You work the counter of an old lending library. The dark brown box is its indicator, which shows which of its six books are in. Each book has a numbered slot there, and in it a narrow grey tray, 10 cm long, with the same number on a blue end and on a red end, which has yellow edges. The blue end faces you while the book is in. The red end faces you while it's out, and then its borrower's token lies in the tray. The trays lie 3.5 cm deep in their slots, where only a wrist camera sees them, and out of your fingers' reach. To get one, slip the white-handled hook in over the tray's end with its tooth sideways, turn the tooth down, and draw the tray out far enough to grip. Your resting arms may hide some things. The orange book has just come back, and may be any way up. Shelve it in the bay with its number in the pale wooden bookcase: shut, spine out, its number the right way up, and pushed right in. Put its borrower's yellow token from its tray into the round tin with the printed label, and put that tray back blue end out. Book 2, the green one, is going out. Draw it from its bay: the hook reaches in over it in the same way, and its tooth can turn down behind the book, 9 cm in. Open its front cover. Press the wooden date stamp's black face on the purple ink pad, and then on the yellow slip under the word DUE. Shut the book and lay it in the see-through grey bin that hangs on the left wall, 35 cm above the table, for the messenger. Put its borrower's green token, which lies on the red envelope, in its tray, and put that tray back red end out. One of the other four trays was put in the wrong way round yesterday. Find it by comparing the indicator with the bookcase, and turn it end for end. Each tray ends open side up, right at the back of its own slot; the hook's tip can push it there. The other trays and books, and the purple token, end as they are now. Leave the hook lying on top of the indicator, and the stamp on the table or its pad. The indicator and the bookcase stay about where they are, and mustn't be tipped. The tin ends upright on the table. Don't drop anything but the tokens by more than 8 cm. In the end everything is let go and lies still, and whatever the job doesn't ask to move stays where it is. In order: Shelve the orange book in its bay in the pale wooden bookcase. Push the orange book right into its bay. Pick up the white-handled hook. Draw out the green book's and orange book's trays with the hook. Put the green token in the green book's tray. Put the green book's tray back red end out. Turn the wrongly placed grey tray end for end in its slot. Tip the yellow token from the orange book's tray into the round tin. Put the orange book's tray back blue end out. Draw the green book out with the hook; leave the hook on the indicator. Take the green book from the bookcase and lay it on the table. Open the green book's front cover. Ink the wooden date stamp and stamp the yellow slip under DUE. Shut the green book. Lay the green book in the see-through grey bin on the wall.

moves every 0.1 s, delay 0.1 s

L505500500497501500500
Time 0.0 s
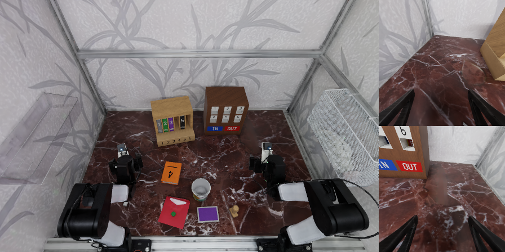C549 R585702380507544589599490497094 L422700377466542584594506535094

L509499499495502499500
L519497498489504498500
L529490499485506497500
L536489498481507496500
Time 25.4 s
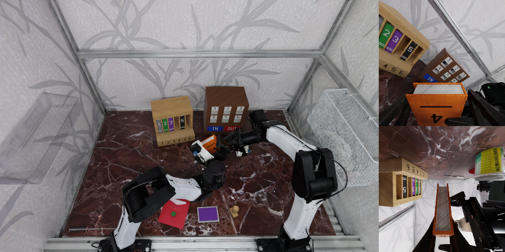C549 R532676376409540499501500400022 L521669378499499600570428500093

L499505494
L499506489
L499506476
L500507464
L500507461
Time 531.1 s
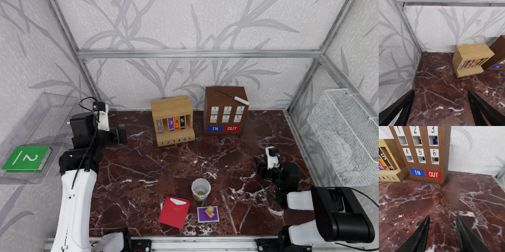C549 R581696374476531592597501525049 L427638371497553585600500504094

L505496499503503500500
L505496499503503500500
L505496499503503500500
L505496499503503500500
L505496499503503500500
L505496499503503500500
L505496500503503500500
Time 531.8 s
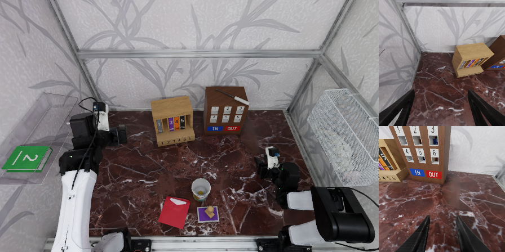C549 R581696374476531592597501525049 L427637371498552585600500503094

L504497501502502500500
L502499501
hold
hold
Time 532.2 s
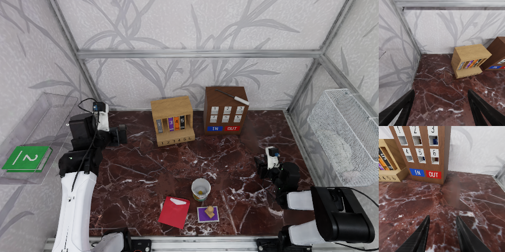C549 R581696374476531592597501525049 L428636371498551586600500502094

hold
hold
hold
hold
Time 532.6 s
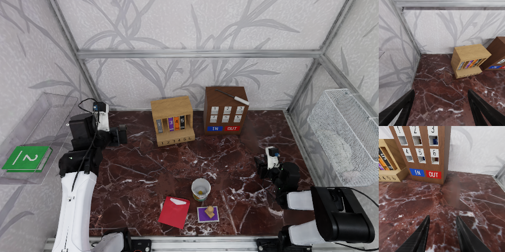C549 R581696374476531592597501525049 L428636371499551586600500501094

hold
hold
hold
hold
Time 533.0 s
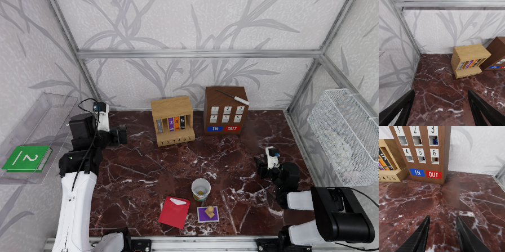C549 R581696374476531592597501525049 L428637371499551586600500501094

hold
hold
hold
hold
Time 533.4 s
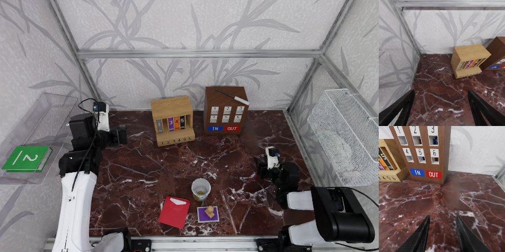C549 R581696374476531592597501525049 L428637371499551586600500501094

done
